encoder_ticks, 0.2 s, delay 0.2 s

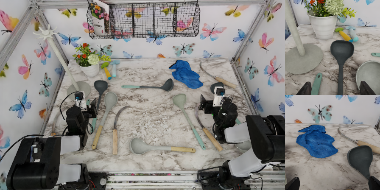R joints -2 93 15 63 0 -2, 378 -309 105, 97 -1 -24, 0 -100 2, 93. L joints 1 78 12 51 -2 -2, 353 318 117, 96 4 -27, 5 -100 2, 60. Camera -106 31 835, 56 1 -83, 0 -100 -2
2029,3104,2220,2770,2048,2028,93,2054,2940,2183,2631,2031,2024,60

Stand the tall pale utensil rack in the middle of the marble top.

2029,3104,2220,2770,2048,2028,93,2118,2854,2356,2443,2043,2036,60
